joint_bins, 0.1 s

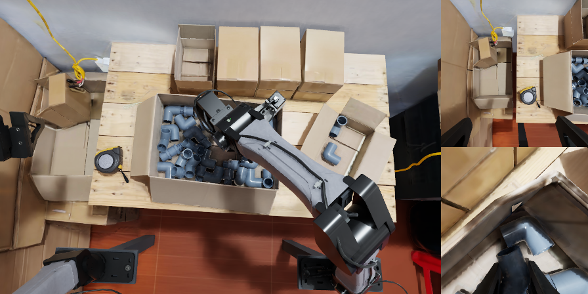R joints 44 123 95 -60 32 88, 361 -88 44, 38 -36 -85, -71 -70 -2, 32. L joints 11 76 100 -83 6 10, 280 352 301, 50 0 -86, 0 -100 0, 92. Camera 154 -2 753, 21 0 -98, 3 -100 0

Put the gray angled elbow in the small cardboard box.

126 120 132 118 123 111 69 128 128 128 128 128 128 255
